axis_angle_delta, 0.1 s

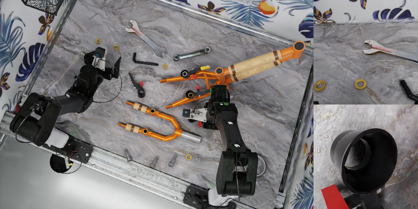R 312 -189 22, 7 9 -99, 97 23 9, 16. L 395 278 101, 94 1 -33, 0 -100 -3, 94. Camera 15 -73 1181, 23 8 -97, 35 -94 0

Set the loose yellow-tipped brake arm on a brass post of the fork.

right position: -0.6 -0.8 1.3; rotation: 0.06 -0.15 -0.99 15.2; gripper: 0.1
left position: 0.0 0.0 0.0
